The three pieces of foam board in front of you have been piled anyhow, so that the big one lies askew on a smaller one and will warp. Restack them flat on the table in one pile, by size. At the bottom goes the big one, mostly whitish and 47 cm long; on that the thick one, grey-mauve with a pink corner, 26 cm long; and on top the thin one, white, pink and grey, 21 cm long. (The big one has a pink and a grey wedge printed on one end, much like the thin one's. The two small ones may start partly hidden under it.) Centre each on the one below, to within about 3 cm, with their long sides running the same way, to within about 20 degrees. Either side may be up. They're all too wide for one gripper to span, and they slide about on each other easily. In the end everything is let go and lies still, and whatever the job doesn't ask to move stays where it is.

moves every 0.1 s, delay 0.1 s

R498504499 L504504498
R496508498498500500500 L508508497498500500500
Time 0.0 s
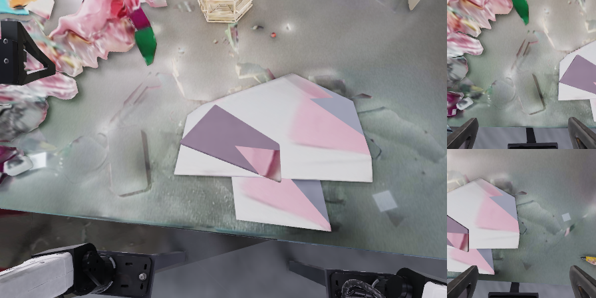C568 R581562296502590544600502491094 L421563311506589545599499489094

R493518495496500500488 L517518492496500501488
R489523492495500500488 L526523489495499501488
R490519493497500499493 L522519489497498500493
R490517492498501499487 L521517489498496500488
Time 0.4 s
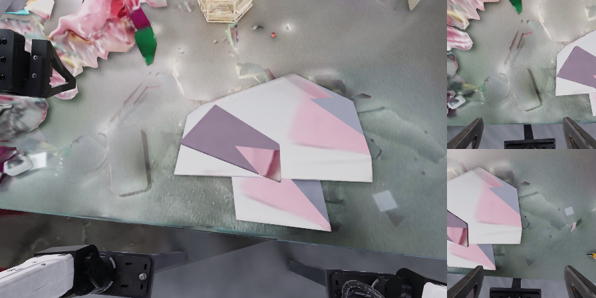C568 R579569294499593537600504492083 L427571309507592538599499485083

R490516493499501498488 L521517489498495501488
R488522491498501498493 L526523486497495501493
R491515494 L519516490498496501500
R492515495499502499488 L516516491498494501487
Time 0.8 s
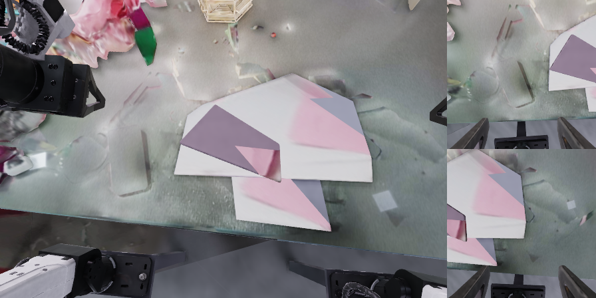C568 R575577292499595531600503493071 L436579306506594532599499484071

R492516495499502499488 L519517491499494501487
R488523492497501499493 L526525487497495501493
R491516493 L518518489498495500500
R492516494498502498488 L516516491498494500488
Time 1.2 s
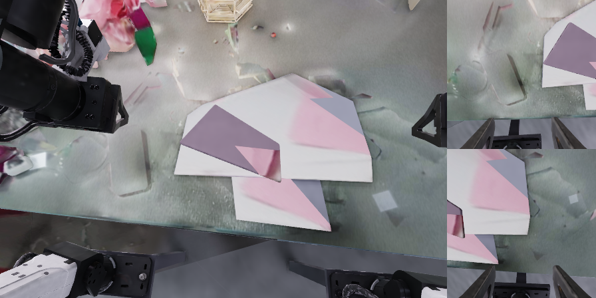C568 R572584290499597525600503493059 L444586302505596527599500484059

R492517494499502498488 L519518491498494500488
R489524491497501499493 L525526488495496501493
R492517492 L518521490496496501500
R492516494498502499488 L517522492496495502488
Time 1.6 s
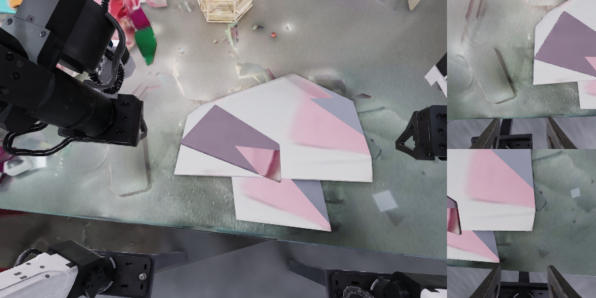C568 R568592287499598520600503493047 L452592299505597524599499485048

R491518494498502499488 L520525491495495502488
R488525491496501499493 L527531488493496502493
R492518492497501499500 L518525491494495502500
R492518493497502499488 L517524491495495502487
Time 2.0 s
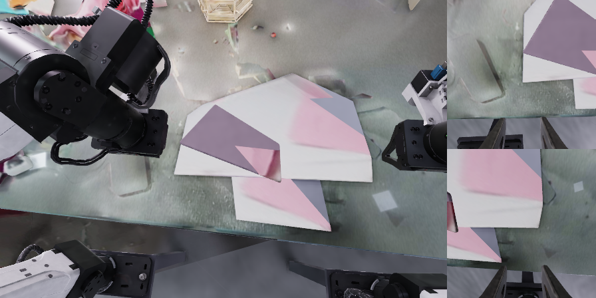C568 R565599285499599515600502493036 L459600296504598519599499485036

R491520494497502498488 L520525490495495501488
R489528491495501498493 L527531486493497502493
R492521492496501499500 L518525489494496502500
R493522493495502499488 L519525489494496501488
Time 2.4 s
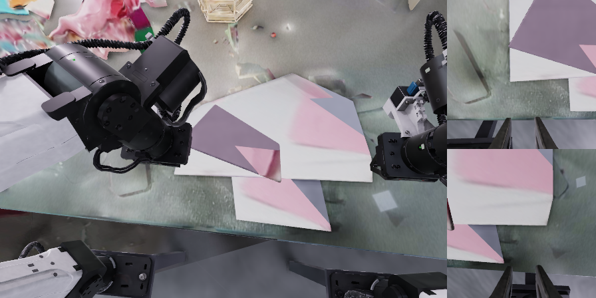C568 R561606283499599511600502493024 L467608293502599514599500486024

R491524493495502499488 L521525487494496501488
R488531490492501499493 L528532483491497501493
R492524491494501499500 L520526485492497501500
R493525493495501499494 L518527486492496501494
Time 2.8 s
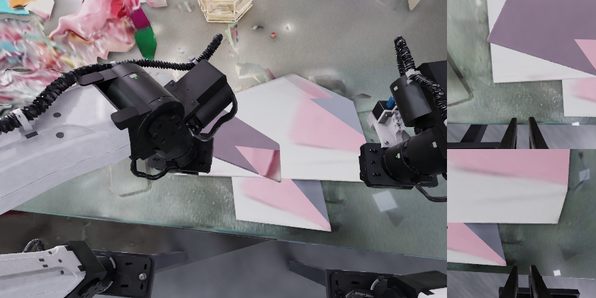C568 R558613281499600505600502493012 L475615291501599510599501487013

R491528493495501499494 L519529485492496500494
R490530491494501499500 L520532483491497501500
R492532492494501499496 L516535484492498501496
R495529495496501499500 L511531486493498501500
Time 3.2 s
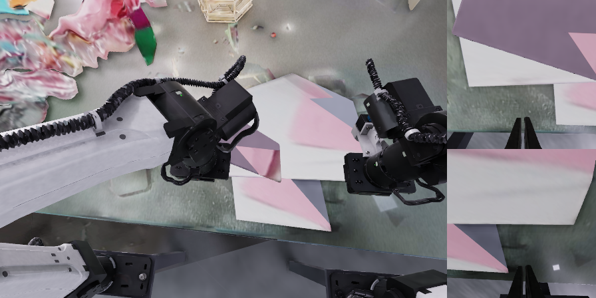C568 R556622279499600500600501493002 L481624289500600506599501488002

R496527496 L508529488494498500500
R496519497 L505521490495498500500
R497516497 L502519490496498501500
R499514498 L499517491496498501500
